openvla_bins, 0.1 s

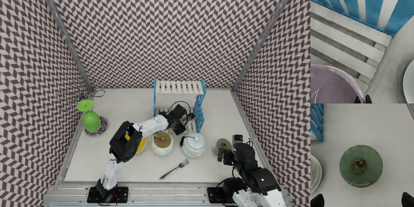R 379 245 766, 14 -10 99, 99 8 -13, 94. L 165 153 933, 47 31 82, 43 74 -53, 8. Camera 882, 0 -64 -77

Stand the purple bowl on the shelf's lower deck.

128 128 128 128 128 128 255 128 127 127 129 129 127 109
